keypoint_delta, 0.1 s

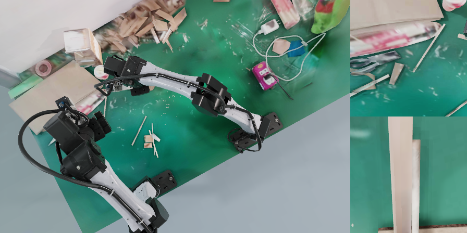R -137 1176 240, -4 100 2, -23 -3 97, 8. L -267 924 70, -23 89 40, 88 1 48, 92. Camera 1225, 0 99 10, 100 0 0

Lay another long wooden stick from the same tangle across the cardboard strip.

R500529496513499502516501486 L500500500
